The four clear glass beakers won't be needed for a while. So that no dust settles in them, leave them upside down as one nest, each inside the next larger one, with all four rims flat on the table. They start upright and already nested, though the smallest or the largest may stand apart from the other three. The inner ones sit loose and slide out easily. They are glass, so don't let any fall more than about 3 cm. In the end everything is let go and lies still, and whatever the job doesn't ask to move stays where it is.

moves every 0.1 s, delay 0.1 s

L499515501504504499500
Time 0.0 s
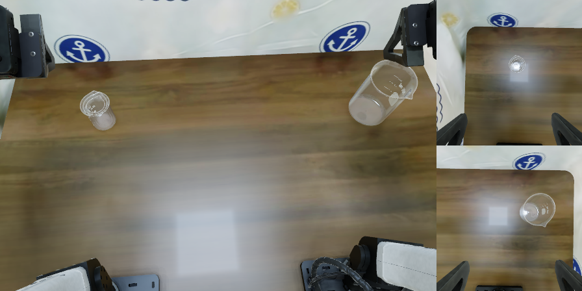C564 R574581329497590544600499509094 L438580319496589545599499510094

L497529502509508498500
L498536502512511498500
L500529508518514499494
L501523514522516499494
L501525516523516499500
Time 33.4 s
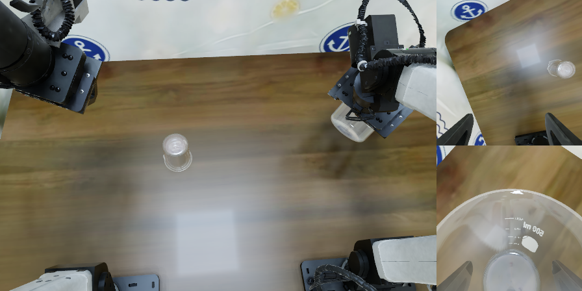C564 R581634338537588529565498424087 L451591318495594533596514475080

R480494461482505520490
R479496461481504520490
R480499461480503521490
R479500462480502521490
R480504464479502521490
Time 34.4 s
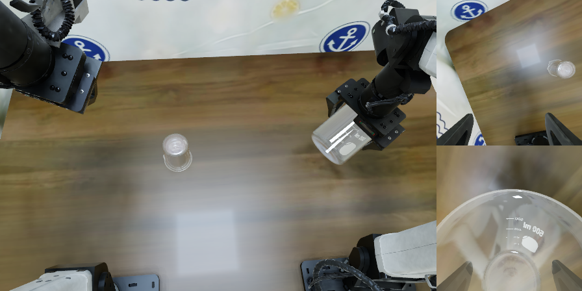C564 R571638326491600497562503421087 L451591318495594533596514475080

R491508480483499516490
R492505481484499514490
R493504480486500510490
R494505480487501507490
R494503479488501504514
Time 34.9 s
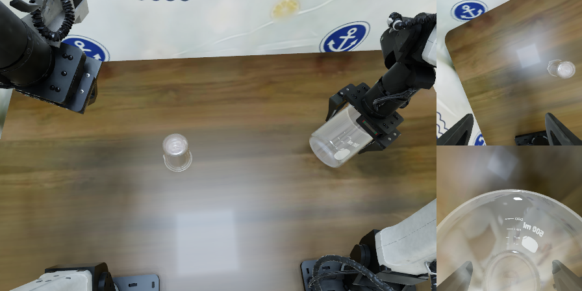C564 R571641327479597489561505421087 L451591318495594533596514475080

R494503479489500503508
R495502479489500503506
R495500480490500503500
R495500480490500503500
R495500480490500503500
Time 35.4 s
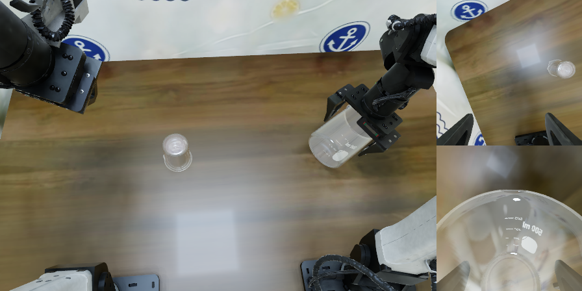C564 R571642327478597487561504421093 L451591318495594533596514475080

R495499480491501503500
R495498482492501502500
R500494487496502496500
R505491492501504490500
R507488497507504484500
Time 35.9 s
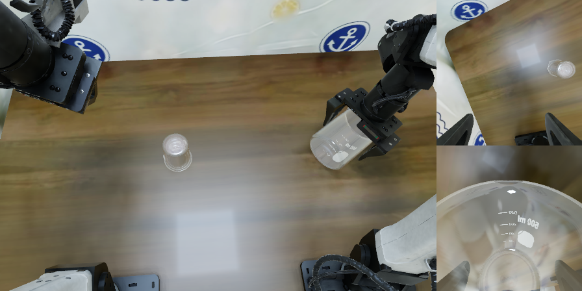C564 R571642324477596483561500420093 L451591318495594533596514475080

R509485501512504479500
R509486505517503475500
R511488509520504474500
R512491510521505473500
R513491513522506473500
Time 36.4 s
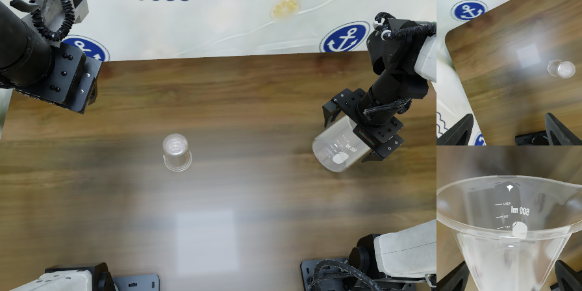C564 R570638321499600495561497421093 L451591318495594533596514475080

R512492515524506474500
R511492515525506474500
R511492515526506474500
R511491514526507474500
R511490515527507475500
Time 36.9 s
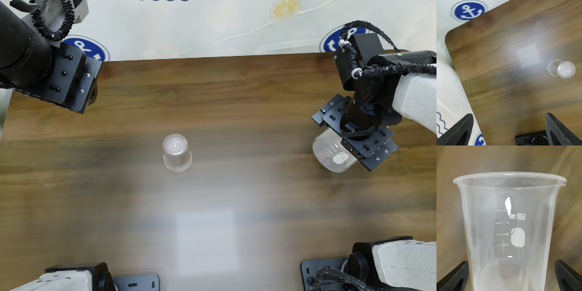C564 R570638320525596514561495421093 L451591318495594533596514475080

R510488515528507475500
R510487515529507476500
R509487515530507476500
R508487516531507477500
R507487516532506478500
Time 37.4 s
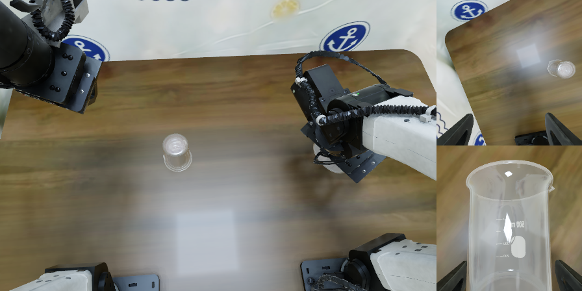C564 R569640320551579534561495421093 L451591318495594533596514475080

R507491515531505478500
R507494513530505478500
R505494512525504482500
R504492511522503487500
R503491510519502490500
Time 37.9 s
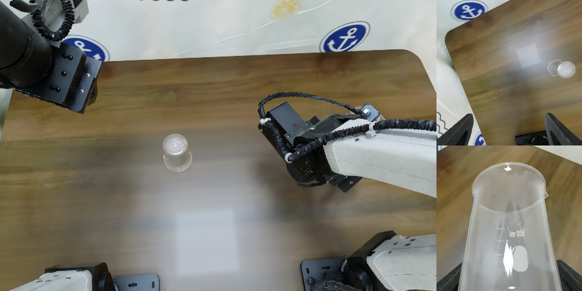C564 R570643321565561544559495420093 L451591318495594533596514475080

R502493507516500491500
R501495505514500490500
R502495505512500492500
R502492506512500494500
R502490507512500496500
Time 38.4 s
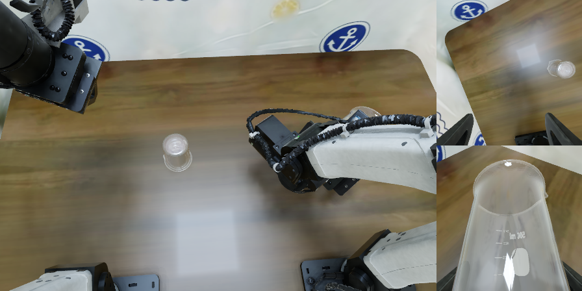C564 R570645320569555547559494420093 L451591318495594533596514475080

R501489506511500496500
R501490506511500496500
R501490506510500497500
R501490506510499497500
R501491505508499497500
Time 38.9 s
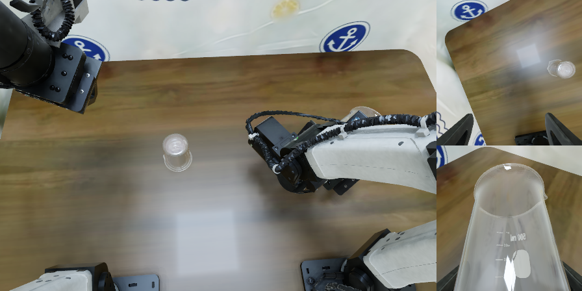C564 R570644321570551550559497420093 L451591318495594533596514475080

R501492504507500497500
R500493504505500499500
R500495502503500499500
R500497501
hold
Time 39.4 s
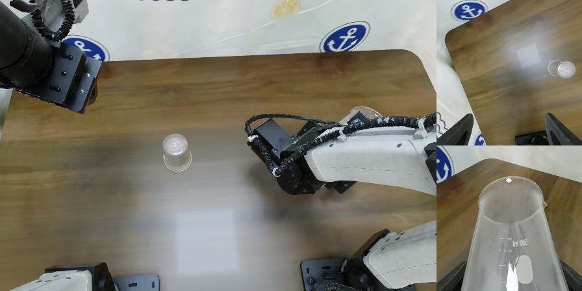C564 R571642322571547552559499419093 L451591318495594533596514475080

hold
hold
R500500500500500501484
R500500500500500501484
R500500500500500501491
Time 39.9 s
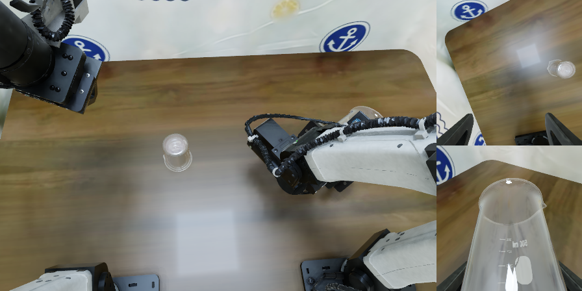C564 R571642322571547552559500419087 L451591318495594533596514475080

R500500500499500501491
R500501500499500501491
R501496494491499503490
R501491488483499504490
R498480486479499509490
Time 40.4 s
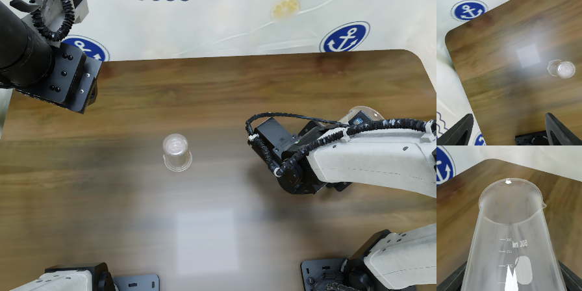C564 R570641321569551552560500420087 L451591318495594533596514475080

R494472487477500512490
R487466489478501515490
R483465487478502517490
R478468485478502517490
R474470484478502518490
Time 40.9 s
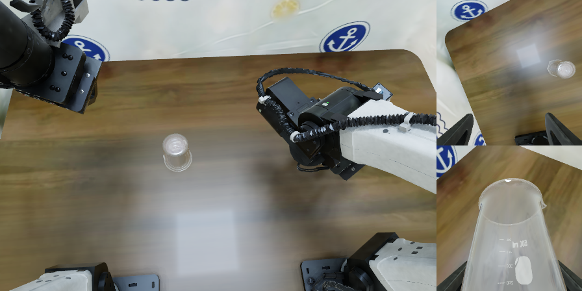C564 R562626321553575539559500420087 L451591318495594533596514475080

R468472484478502519490
R464474485478502519490
R460481485478502518490
R459486484479503517490
R467492484482503513490
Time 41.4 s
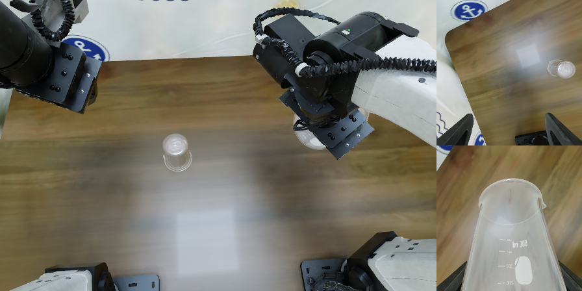C564 R549615320535590526559501419087 L451591318495594533596514475080

R464492485483502514490
R460491487483502515490
R462492489484502514490
R458493490484502515490
R456495488483502515490
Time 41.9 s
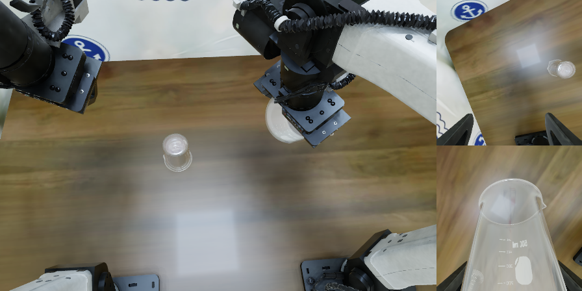C564 R535610319517598513559500419087 L451591318495594533596514475080

R459495489484502514490
R455496490485502515490
R453497490484502516490
R455498491485502515490
R452500491485501516490
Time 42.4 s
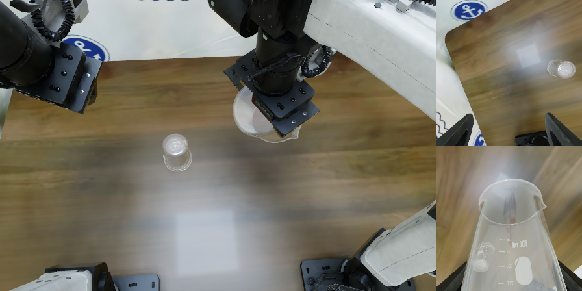C564 R521608320502600503559501419087 L451591318495594533596514475080

R450500491484501517490
R453500491485501516490
R451501492484501517490
R448502491483501518490
R453501493485501517490
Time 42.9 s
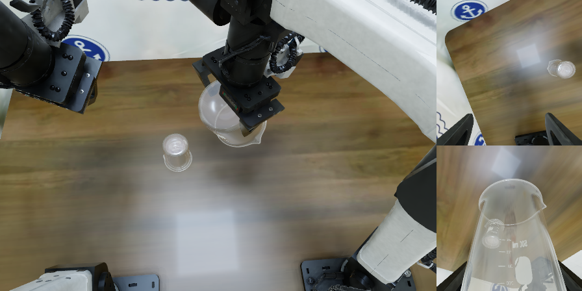C564 R506609319486599490559500419087 L451591318495594533596514475080

R454501493486501517490
R456501493487501517490
R456500495488501517490
R460500496489501515490
R463500497489500514490
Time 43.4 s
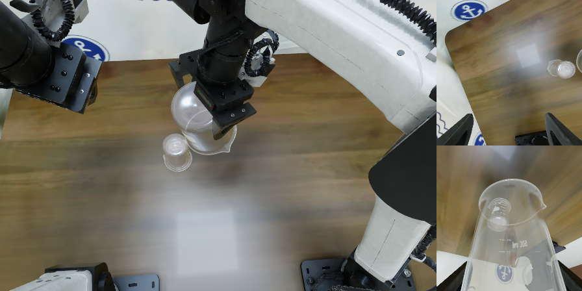C564 R496611318475595481559499419087 L451591318495594533596514475080

R466499497490500513490
R469500497490500513490
R471500496491500512490
R472500496491500512490
R472500496491500511490
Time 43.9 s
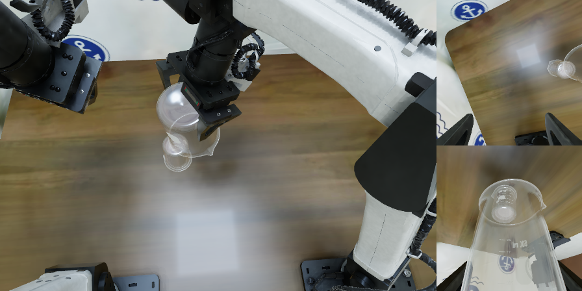C564 R491611318468592477559500419087 L451591318495594533596514475080

R472501496490500511490
R475500496491500510490
R477498497492500509490
R480496497493500508490
R481496497494500508490
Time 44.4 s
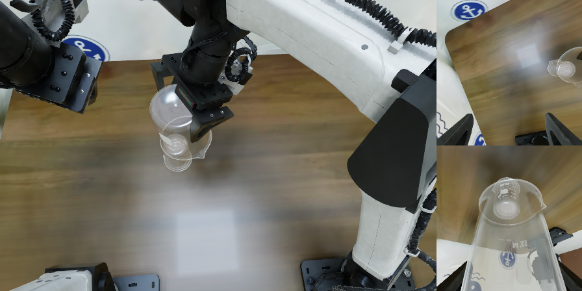C564 R488612318466591475559500419087 L451591318495594533596514475080

R483498496494500507490
R483498496493500507490
R485498496494500506490
R488497496495500506490
R493496496497500504490
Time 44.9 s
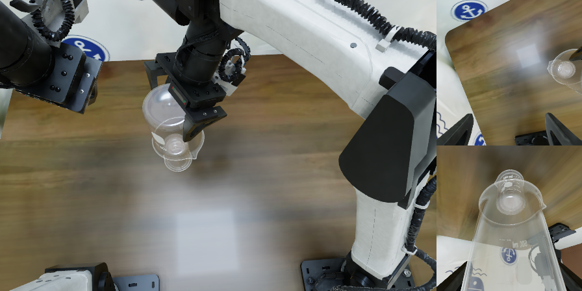C564 R485613318463588471559499419087 L451591318495594533596514475080

R496496497498500503490
R499498499
hold
hold
hold
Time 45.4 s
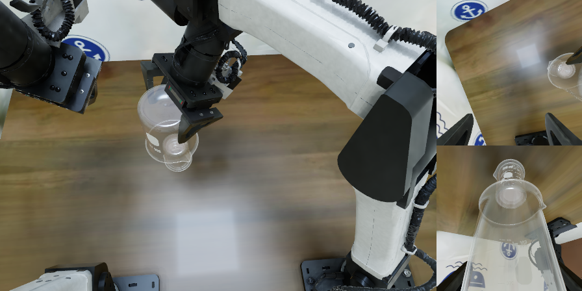C564 R484612317460586469559498419087 L451591318495594533596514475080

hold
R499505503502500501490
R497510506504500502490
R497520505504500502490
R499528503
R500532501
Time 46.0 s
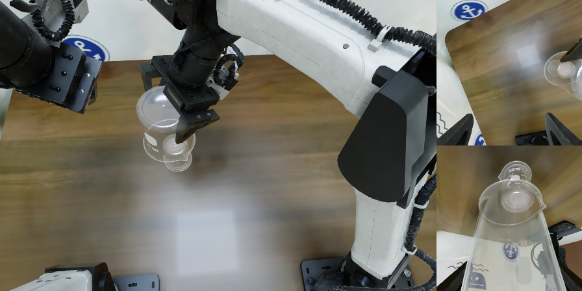C564 R483617318459586470559500419087 L451591318495594533596514475080

R500531502
R501528501503500501490
R502525500502500501490
R502519499
R503517499501500500490
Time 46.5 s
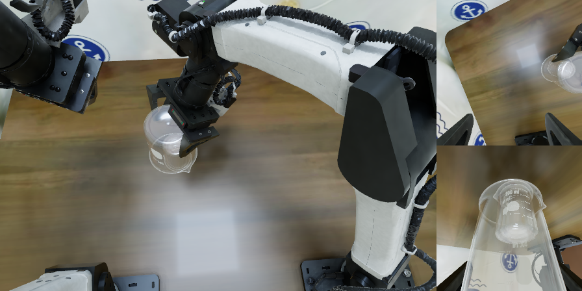C564 R483629318459586470559500419087 L451591318495594533596514475080

R503513498
R504510498
R505510496500500498490
R506508495
R506506496499500498514
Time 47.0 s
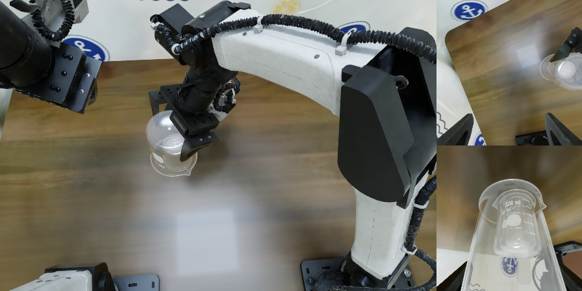C564 R483632318459586471559501419087 L451591318495594533596514475080

R506506495499500497507
R506505495499500497506
R506505496
R506505496
R506505496
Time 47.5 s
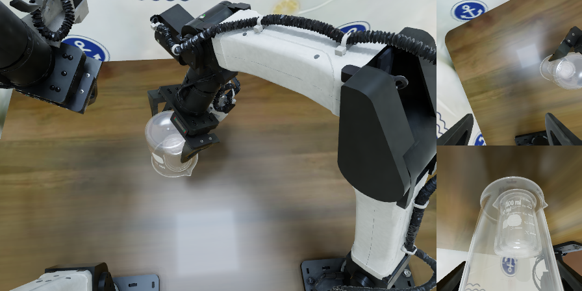C564 R483632318459586470559501419093 L451591318495594533596514475080

R519501498499499494500
R531496500500497491500
R540487507501497489500
R547478515503497488500
R544469527506499491500
R539466532508500494500
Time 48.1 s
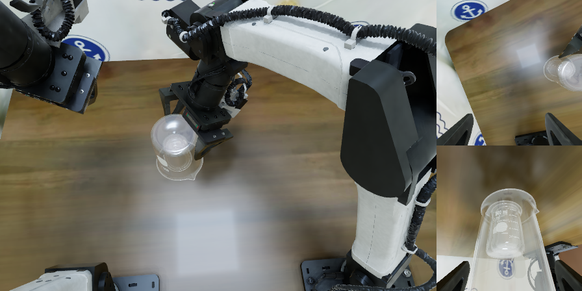C564 R492627323464589471558497419093 L451591318495594533596514475080

R529475521506499495500
R522486509504498495500
R515494500502497495500
R512496499502498496500
R511496500502498496500
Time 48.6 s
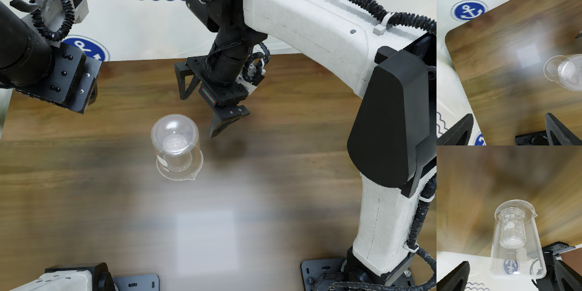C564 R496624327465590473558498418093 L451591318495594533596514475080

R510496501502498497500
R509495501502498497500
R506495502
R504495503
R502495502
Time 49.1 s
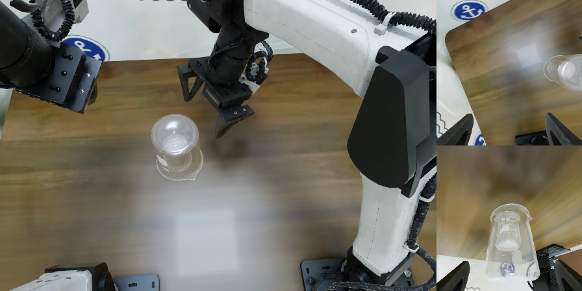C564 R499624326469591473560497420093 L451591318495594533596514475080

R500496501
R499497501
R499498501
hold
hold
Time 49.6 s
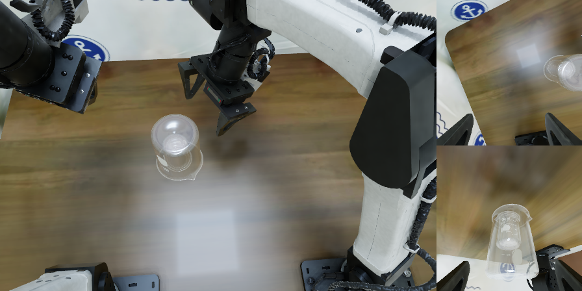C564 R499623327469592474560498420093 L451591318495594533596514475080

hold
hold
hold
hold
hold
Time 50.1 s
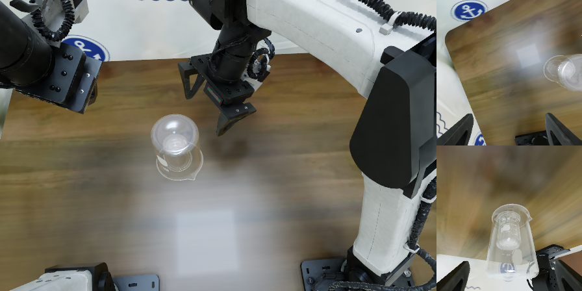C564 R499623327469592474560498420093 L451591318495594533596514475080

hold
hold
hold
hold
hold
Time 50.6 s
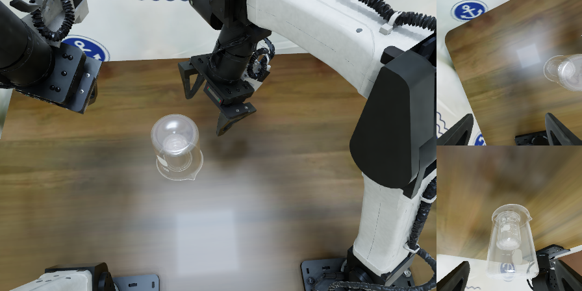C564 R499623327469592474560498420093 L451591318495594533596514475080

done
